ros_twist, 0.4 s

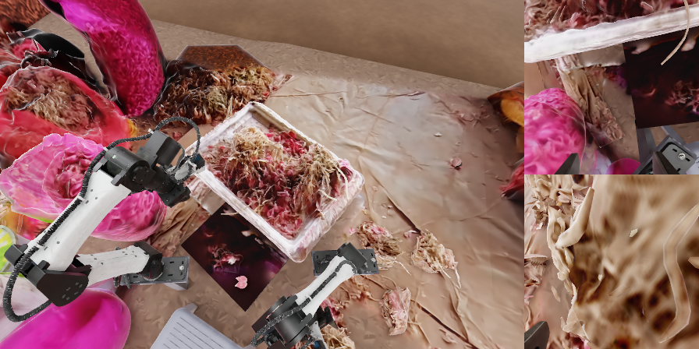R -202 -258 121, -51 -62 -59, -42 78 -46, 93. L 178 189 565, 25 -16 -96, -81 -58 -11, 53. Camera -174 -36 1244, 50 -1 -86, -4 -100 -1

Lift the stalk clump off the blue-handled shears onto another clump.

right_twist: {linear: {x: -0.001, y: 0.001, z: 0.000}, angular: {x: -0.01, y: 0.00, z: 0.00}}
right_gripper: {position: 0.087}
left_twist: {linear: {x: 0.000, y: 0.000, z: 0.000}, angular: {x: 0.00, y: 0.00, z: 0.00}}
left_gripper: {position: 0.054}
